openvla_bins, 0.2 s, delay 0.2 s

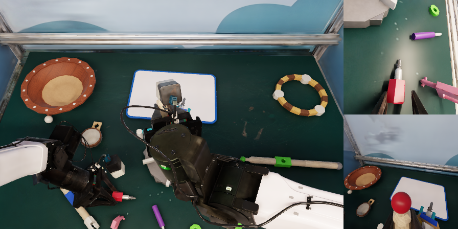R -19 -12 516, -27 -65 71, 96 -22 16, 18. L -160 217 668, 68 53 50, 15 57 -81, 35. Camera 703, 1 -54 -84

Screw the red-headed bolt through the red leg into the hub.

128 128 128 128 128 128 0 128 128 128 128 128 128 91
